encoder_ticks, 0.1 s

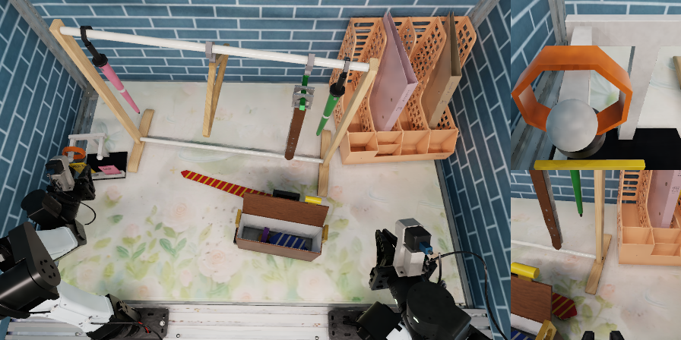R joints 42 26 54 -57 30 16, 174 -260 311, 90 13 -41, 14 -99 -1, 10. L joints 35 106 32 54 28 10, 395 484 85, 95 9 -30, 9 -100 0, 43. Camera 53 -17 922, 38 0 -92, 1 -100 0
2530,2343,2664,1396,2387,2233,10,2448,3256,2412,2660,2368,2158,43

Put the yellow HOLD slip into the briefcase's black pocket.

2530,2343,2664,1396,2387,2233,9,2470,3224,2362,2676,2408,2180,40
